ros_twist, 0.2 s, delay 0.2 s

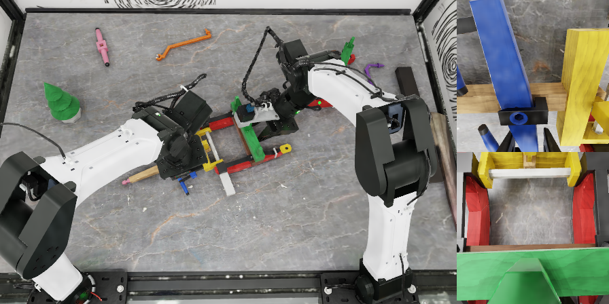R 358 -82 43, -19 54 -82, 94 33 0, 39. L 264 76 47, 4 -17 -99, 32 -93 17, 25. Camera -7 5 853, 36 -2 -93, -1 -100 2

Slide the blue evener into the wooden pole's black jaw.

right_twist: {linear: {x: 0.000, y: 0.000, z: 0.000}, angular: {x: 0.00, y: 0.00, z: 0.00}}
right_gripper: {position: 0.040}
left_twist: {linear: {x: -0.001, y: -0.003, z: 0.002}, angular: {x: 0.00, y: 0.00, z: 0.00}}
left_gripper: {position: 0.024}
